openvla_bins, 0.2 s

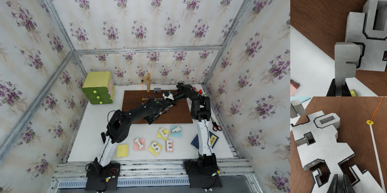R 164 58 1007, -81 44 40, -10 -77 63, 8. L 35 177 885, -15 47 87, 75 -52 41, 9. Camera 866, -2 -64 -77

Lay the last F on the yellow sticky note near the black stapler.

128 128 128 128 128 128 20 128 128 128 128 128 128 9
